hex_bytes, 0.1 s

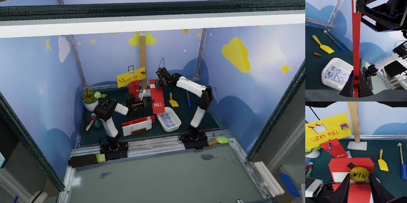R 45 726 1130, -30 58 76, 95 12 29, 44. L 1 827 1042, 93 2 36, 29 -63 -72, 9. Camera 1051, 0 62 78, 100 0 0

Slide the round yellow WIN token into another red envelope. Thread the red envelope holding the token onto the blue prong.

7EE8058028037F27FEFFF800800800800800800FFF
